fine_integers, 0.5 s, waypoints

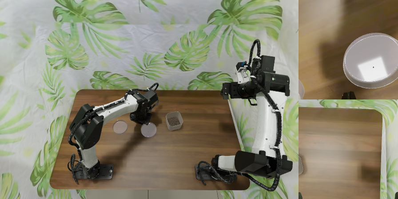R 282 -351 307, 47 2 -88, 3 -100 -1, 94. L 243 66 75, 2 -2 -100, -39 -92 1, 1. Camera -143 8 919, 54 2 -84, 1 -100 -2
28232,-35080,30718,-30269,-349,-7630,9400,24315,6589,7464,30643,-6307,303,66

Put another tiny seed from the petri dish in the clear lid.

28226,-35079,30725,-30269,-350,-7631,9400,24094,3870,1782,30998,-5637,-212,0
